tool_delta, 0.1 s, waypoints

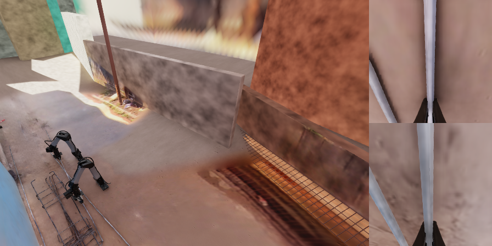R -1703 1748 1784, 0 100 0, 73 0 68, 8. L -1123 1753 1172, 1 100 1, -71 1 -71, 8. Camera 1760, 0 54 84, 100 0 0

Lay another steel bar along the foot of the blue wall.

R500503494502500499492 L500497506499499501492
